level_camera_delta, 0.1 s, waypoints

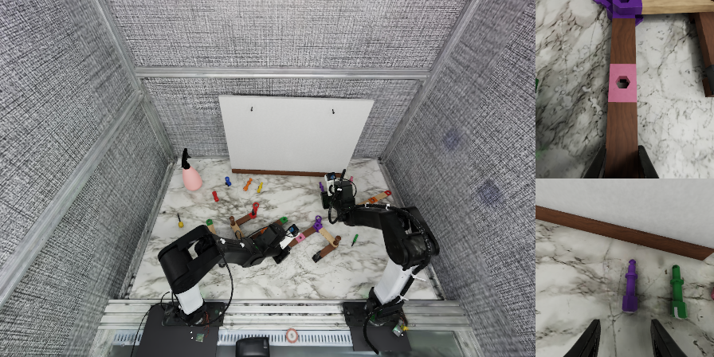R 271 820 589, -11 58 81, 98 -9 20, 45. L 79 867 359, 57 73 37, 55 0 -84, 26. Camera 886, 0 77 64, 100 0 0

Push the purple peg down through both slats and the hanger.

R504506515508509511499 L497505504499498502474
